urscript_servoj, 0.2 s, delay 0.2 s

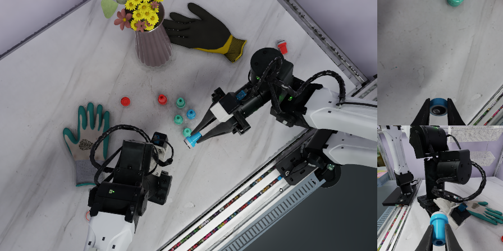R joints 17 69 23 31 -72 -13, 203 -74 204, 3 100 -9, 100 -3 -3, 17. L joints -46 95 59 -46 10 7, 191 59 65, -2 -24 -97, -81 -57 16, 24. Camera 151 -5 773, 14 -11 -98, -61 -79 0
servoj([0.2928, 1.2104, 0.3961, 0.5473, -1.2480, -0.2251]) # right
rq_move(211) # right
servoj([-0.7982, 1.6529, 1.0268, -0.8012, 0.1819, 0.1207]) # left
rq_move(192) # left

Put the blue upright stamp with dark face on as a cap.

servoj([0.3895, 1.2237, 0.3779, 0.6422, -1.0759, -0.1545]) # right
rq_move(248) # right
servoj([-0.5974, 1.4050, 0.8910, -0.4721, 0.6618, 0.5026]) # left
rq_move(220) # left
